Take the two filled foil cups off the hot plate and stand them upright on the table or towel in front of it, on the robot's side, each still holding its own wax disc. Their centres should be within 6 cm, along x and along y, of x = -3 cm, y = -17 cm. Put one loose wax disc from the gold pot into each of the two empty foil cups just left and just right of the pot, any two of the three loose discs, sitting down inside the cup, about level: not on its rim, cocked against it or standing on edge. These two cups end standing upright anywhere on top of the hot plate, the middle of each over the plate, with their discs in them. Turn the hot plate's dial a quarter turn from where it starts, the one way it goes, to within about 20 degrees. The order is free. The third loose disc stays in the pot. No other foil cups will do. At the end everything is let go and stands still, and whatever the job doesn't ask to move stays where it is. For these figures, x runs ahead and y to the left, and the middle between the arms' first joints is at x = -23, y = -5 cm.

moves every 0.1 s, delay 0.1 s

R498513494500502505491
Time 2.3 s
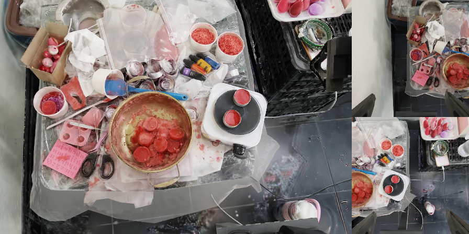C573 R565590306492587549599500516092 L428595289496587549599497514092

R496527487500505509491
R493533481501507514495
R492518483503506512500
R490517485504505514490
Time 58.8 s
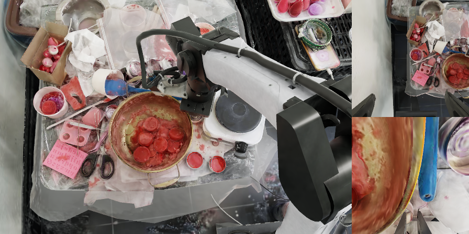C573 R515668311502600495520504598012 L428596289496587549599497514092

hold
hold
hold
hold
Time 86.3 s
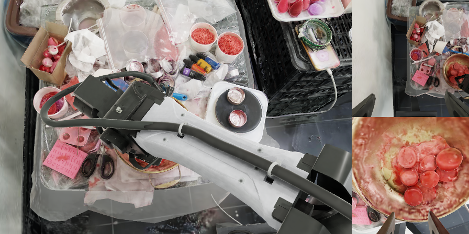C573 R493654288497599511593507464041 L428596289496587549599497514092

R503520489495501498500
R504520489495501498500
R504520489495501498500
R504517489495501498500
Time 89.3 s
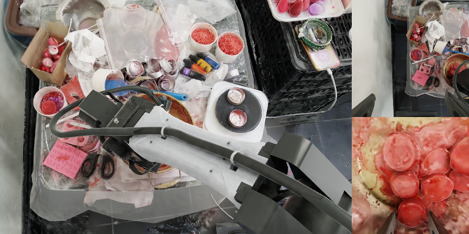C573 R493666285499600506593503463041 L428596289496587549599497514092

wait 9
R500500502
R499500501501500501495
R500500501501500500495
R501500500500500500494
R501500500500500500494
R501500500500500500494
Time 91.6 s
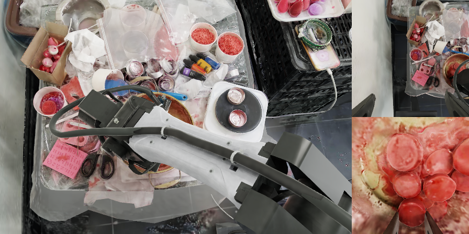C573 R492666286498600506593504463031 L428596289496587549599497514092

R497490502501500502500
R493479505503500504500
R493470505503500504500
R492460505503500504500
R500450515504504506500
R511445522505509507500
R523455526504511507500
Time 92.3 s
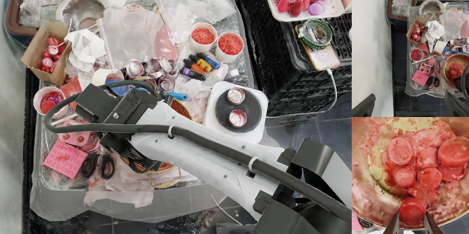C573 R494658286499600506592503462031 L428596289496587549599497514092

R529468527503511506500
R531480522502509504500
R534485518500507502500
R536486517499507502500
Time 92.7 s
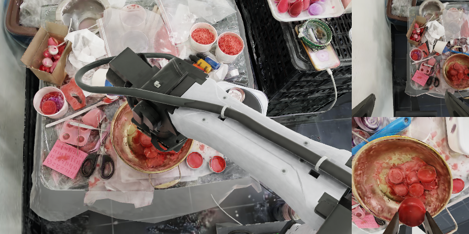C573 R504649293496599510586509450031 L428596289496587549599497514092

R534485518500506503500
R531482519501505504500
R530480519502505505500
R529478522503505505500
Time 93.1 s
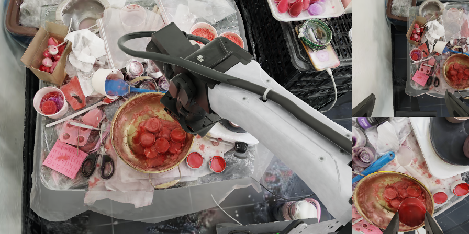C573 R517647300496599510580509441031 L428596289496587549599497514092

R530478522503505505500
R530477523503505505500
R528476524503505506500
R527479525503505506500
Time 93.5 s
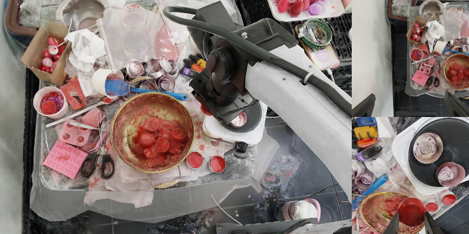C573 R531644306496599510572510431031 L428596289496587549599497514092

R525484523503504505500
R521489521502503504500
R515492516501501503500
R507499511500499503500
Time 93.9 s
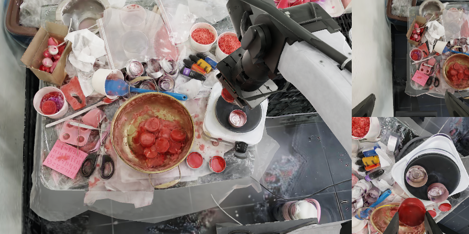C573 R541641311495599512566513426031 L428596289496587549599497514092

R503506507499497502500
R501509504498497502500
R501511503498497502500
R501513501498498502500
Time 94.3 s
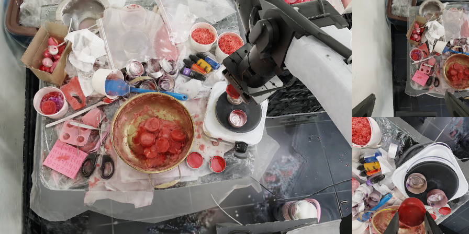C573 R544642313494599513566514426031 L428596289496587549599497514092

R501513500497498501500
R501513499497498501500
R501513500497498501500
R501511499497498501500
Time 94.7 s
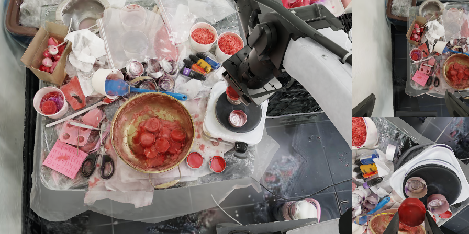C573 R544645313494599512566513426031 L428596289496587549599497514092

R501508500498498501500
R500505500
R500504500
R499503500
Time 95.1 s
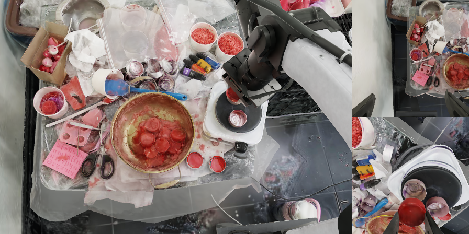C573 R545646313494599511567512426031 L428596289496587549599497514092

R499503500
R499503500
R499503500
R499501501
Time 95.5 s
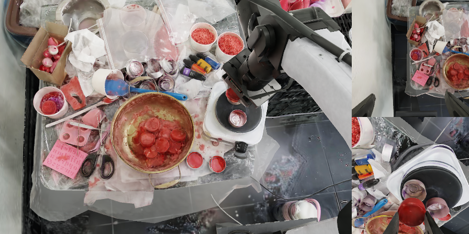C573 R545647313493599510567512427031 L428596289496587549599497514092

hold
hold
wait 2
R503504502
R506508504
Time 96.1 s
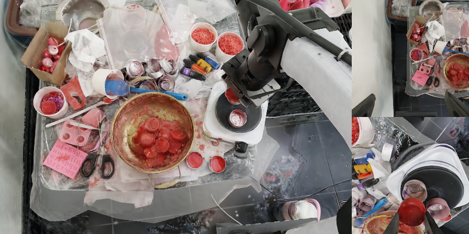C573 R545647314493599510567512427031 L428596289496587549599497514092

R506509502
R505510499
R503509499
R502507499
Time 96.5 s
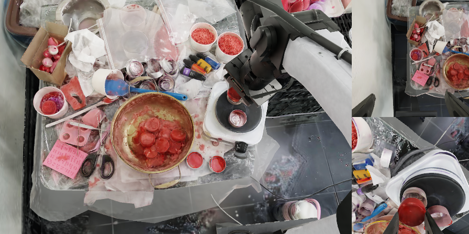C573 R546650315493599511567513427031 L428596289496587549599497514092

R504506499
R506505500
R507505500
R506505500
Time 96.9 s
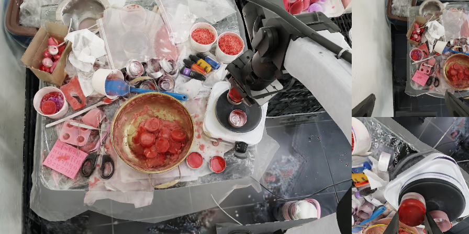C573 R548651315493599511567513427031 L428596289496587549599497514092

R504503499
R503502500
R502502499
R501502499
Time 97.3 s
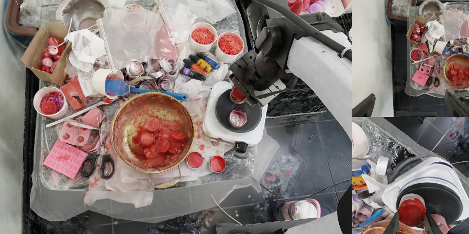C573 R549652316493599511567513427031 L428596289496587549599497514092

hold
hold
hold
hold
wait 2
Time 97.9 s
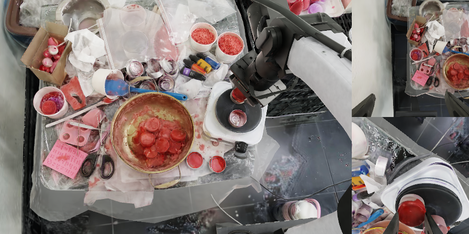C573 R549652315493599510567512427031 L428596289496587549599497514092

hold
hold
R500500500500500500517
R500500500500500500517
R500500500500500500510
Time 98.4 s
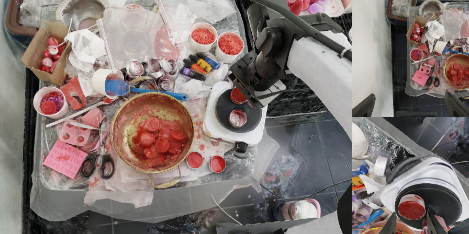C573 R549652315493599510567512427038 L428596289496587549599497514092

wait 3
R499489504502500501500
R498479508505500501500
R498469508505500501500
R498459509506500501500
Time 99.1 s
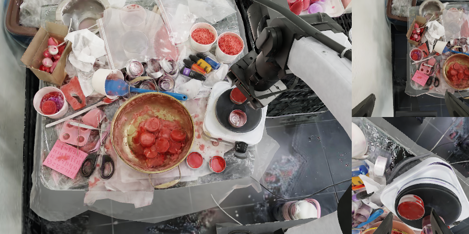C573 R549651315493599510567512427047 L428596289496587549599497514092

R487458502507501500500
R475460495508502498500
R472464492507502497500
R470476489507504496500
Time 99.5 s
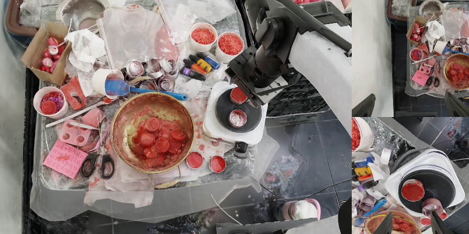C573 R546645313493599509568511428047 L428596289496587549599497514092

R473488486507507495500
R472497480505508494500
R479499482504508494500
R479502483504508494500
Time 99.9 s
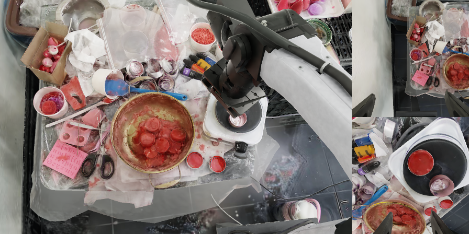C573 R535644307497600509568509427047 L428596289496587549599497514092

R476504483505508493500
R470507479504508492500
R477505484504508493500
R476506487505509494495
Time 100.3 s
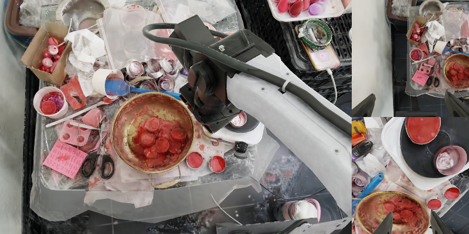C573 R526647300503599510566506425047 L428596289496587549599497514092

R473507487505509494495
R466506484506508494500
R473503489506508495500
R472503491506509496500
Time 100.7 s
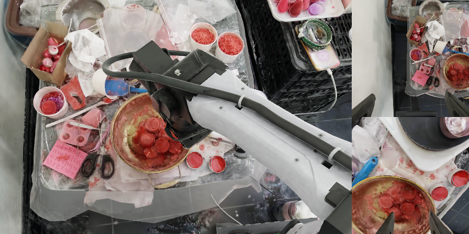C573 R516650294509599510564502423043 L428596289496587549599497514092

R471503493507509496500
R470504491507507496500
R474503492507507497500
R481497499507506499500
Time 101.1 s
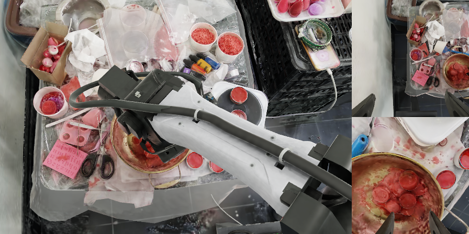C573 R508655288515598510560500420043 L428596289496587549599497514092

R489499504506505499500
R493502506505504499500
R496504506505503499500
R496504505505502499500
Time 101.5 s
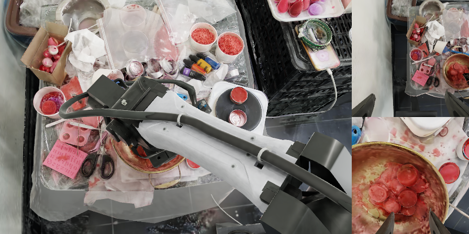C573 R506657287516598511557500418043 L428596289496587549599497514092

R499504503504501498500
R502507501503501497500
R503508500502501497500
R503508500502501497500
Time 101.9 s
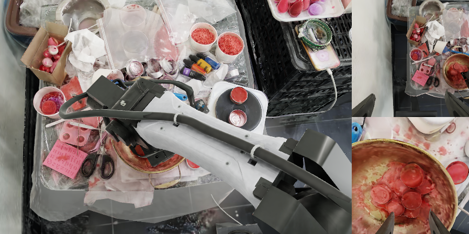C573 R505659288516598512556501417043 L428596289496587549599497514092

R503505501502501497500
R502502501503501497500
R502500501503501498500
R502500502503501498500
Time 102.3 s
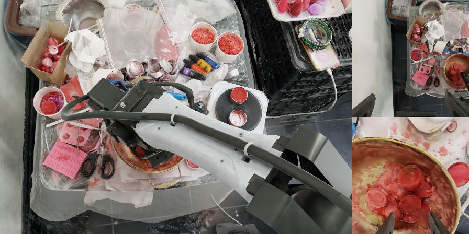C573 R506661288517598511556500417043 L428596289496587549599497514092

R502499501503501498500
R501499502503501498500
R501499501503501498500
hold
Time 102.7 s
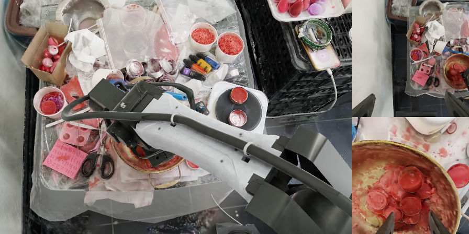C573 R506661288518598512555501417043 L428596289496587549599497514092

hold
hold
hold
hold
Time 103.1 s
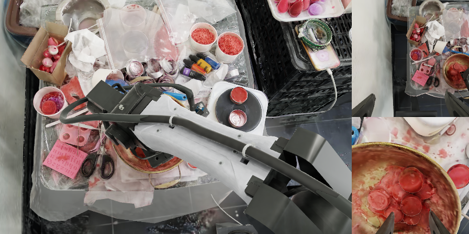C573 R506660288519597514555501417043 L428596289496587549599497514092

hold
R500504500
R500508500
R501510500
R502511500
R502508500
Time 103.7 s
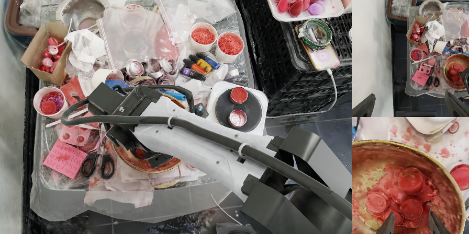C573 R506662288518597514555502417043 L428596289496587549599497514092

R500507500
R498508501
R498507500
R499505500
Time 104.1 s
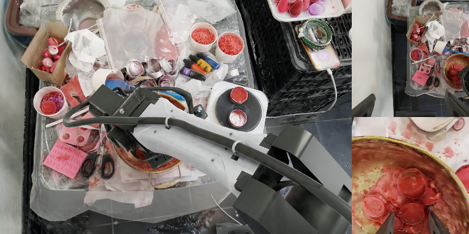C573 R506665288519597514555502417043 L428596289496587549599497514092

R500502500
hold
hold
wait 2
R500493499
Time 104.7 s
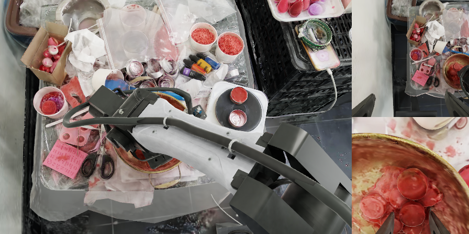C573 R506665288519597514555501417043 L428596289496587549599497514092

R500484500
R499484501
R494485504501500503500
R492486506502500504500
R492486506502500504500
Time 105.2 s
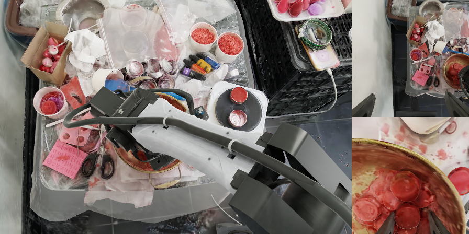C573 R507665287522597512555498417043 L428596289496587549599497514092

R492486505502500504500
R492486505502500504500
R493489505502500504500
R496491503501500503500
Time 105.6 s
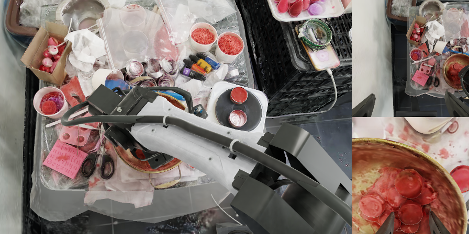C573 R506664288521597513555499417043 L428596289496587549599497514092

R497493502
R498495501
R499498500
hold
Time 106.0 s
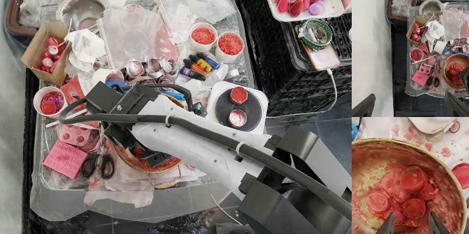C573 R505662289519597514555501417043 L428596289496587549599497514092

hold
hold
hold
hold
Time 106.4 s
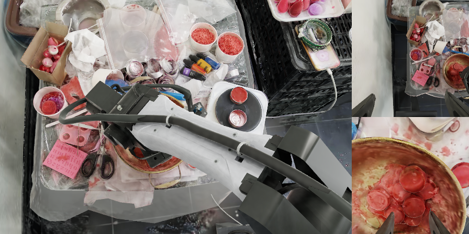C573 R505662288518597514555501417043 L428596289496587549599497514092

R505507496499500499500
R508513493499500498500
R510515492498500497500
R511518492498500496500
R508519494498500496500
R507519494498500496500
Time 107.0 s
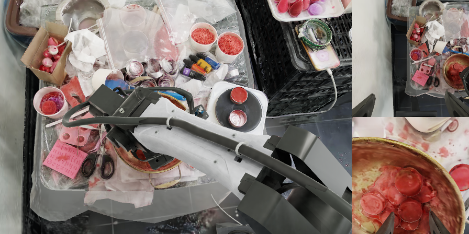C573 R506663287519597513555501417043 L428596289496587549599497514092

R503513497499500498500
R500508500500500500500
R500507499
R502508498
